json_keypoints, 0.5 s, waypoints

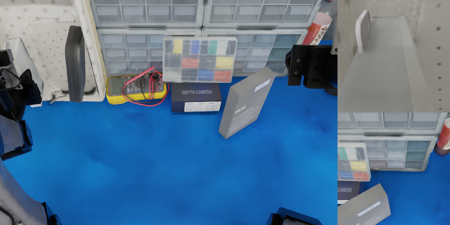R 273 -274 317, 84 1 -55, 0 -100 -1, 92. L 406 367 134, 97 14 -18, 14 -99 2, 24. Camera -126 3 704, 58 -1 -81, -1 -100 1
{"right": {"points": [172.5, -274.4, 383.0, 273.1, -217.7, 318.2, 272.8, -329.7, 316.6]}, "left": {"points": [289.2, 350.6, 155.6, 409.2, 344.8, 134.1, 402.9, 388.9, 133.1]}}

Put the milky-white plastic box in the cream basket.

{"right": {"points": [172.4, -274.3, 383.2, 273.1, -217.7, 318.5, 272.8, -329.6, 316.9]}, "left": {"points": [288.9, 348.7, 140.1, 407.4, 355.0, 120.0, 404.6, 374.7, 119.3]}}
